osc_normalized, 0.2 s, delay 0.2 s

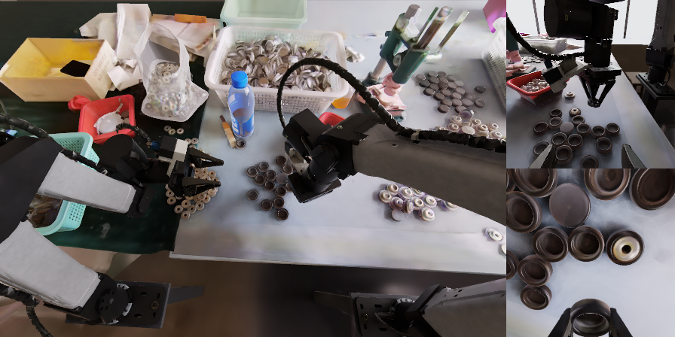R 254 -107 52, 4 7 -100, 43 -90 -5, 29. L 264 100 133, 0 -100 0, -100 0 2, 51. Camera 55 2 550, 47 4 -88, 4 -100 -2

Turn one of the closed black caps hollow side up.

[-0.001, 0.000, -0.026, -0.002, 0.000, -0.002, 0.52, 0.000, 0.000, 0.000, 0.000, 0.000, 0.000, -0.11]
